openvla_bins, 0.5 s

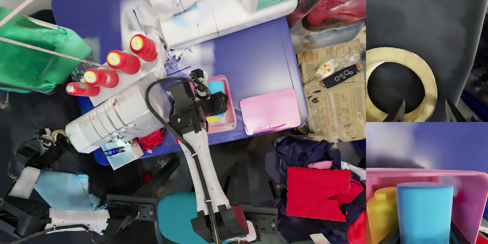R 115 -75 757, 54 -35 77, 77 -17 -62, 53. L -555 89 1093, 11 -47 88, 81 -47 -35, 51. Camera 839, -24 10 -97

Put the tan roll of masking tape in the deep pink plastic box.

130 126 137 127 128 127 133 129 126 133 128 128 128 139
